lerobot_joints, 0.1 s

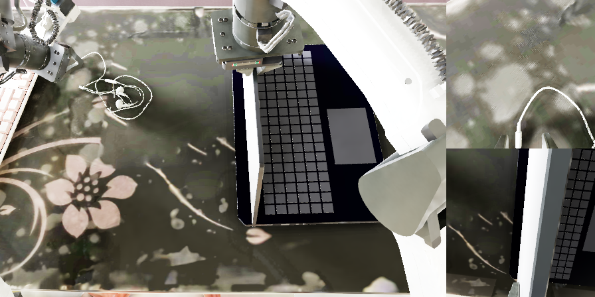R joints 36 125 141 -97 4 28, 352 -36 218, 15 3 -99, 13 -99 -1, 8. L joints 10 127 89 -24 24 36, 522 307 28, 50 -32 -80, -52 -85 2, 27. Camera -13 -15 691, 45 3 -89, 1 -100 -3
{"right_j1.pos": 36.1, "right_j2.pos": 125.3, "right_j3.pos": 140.6, "right_j4.pos": -97.0, "right_j5.pos": 3.6, "right_j6.pos": 28.3, "right_grip.pos": 9, "left_j1.pos": 10.5, "left_j2.pos": 126.9, "left_j3.pos": 89.0, "left_j4.pos": -23.5, "left_j5.pos": 24.2, "left_j6.pos": 35.6, "left_grip.pos": 29}

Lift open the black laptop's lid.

{"right_j1.pos": 36.2, "right_j2.pos": 124.6, "right_j3.pos": 144.4, "right_j4.pos": -93.0, "right_j5.pos": 0.2, "right_j6.pos": 12.3, "right_grip.pos": 0, "left_j1.pos": 10.3, "left_j2.pos": 126.6, "left_j3.pos": 88.9, "left_j4.pos": -23.5, "left_j5.pos": 24.2, "left_j6.pos": 35.6, "left_grip.pos": 29}
